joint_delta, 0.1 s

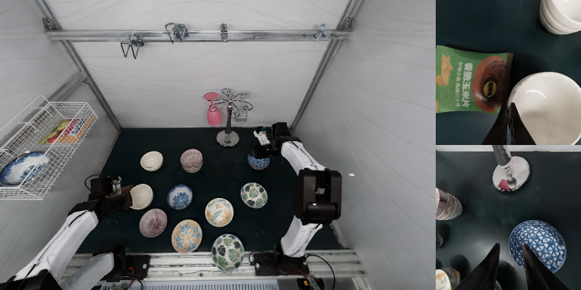R joints -3 105 81 -38 -26 -13, 449 -254 125, 44 42 -79, 36 -89 -27, 39. L joints 11 59 30 -32 2 -8, 241 344 60, 49 4 -87, 29 -95 11, 6. Camera -62 -61 798, 64 -1 -76, -1 -100 0

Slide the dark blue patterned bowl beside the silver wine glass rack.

R412584603385467389501 L486570644427507510494
